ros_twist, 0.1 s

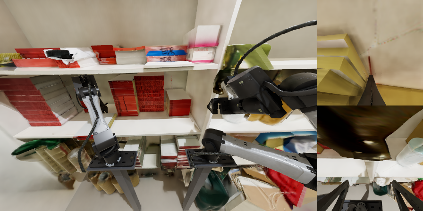R 109 -274 224, 84 0 -55, 0 -100 1, 93. L 357 434 14, -13 -35 -93, 99 -6 -12, 0. Camera -242 12 443, 86 -1 -50, -2 -100 -2

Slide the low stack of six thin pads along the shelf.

right_twist: {linear: {x: 0.000, y: 0.000, z: 0.000}, angular: {x: 0.00, y: 0.00, z: 0.00}}
right_gripper: {position: 0.093}
left_twist: {linear: {x: -0.035, y: 0.013, z: 0.000}, angular: {x: -0.11, y: -0.01, z: 0.00}}
left_gripper: {position: 0.000}
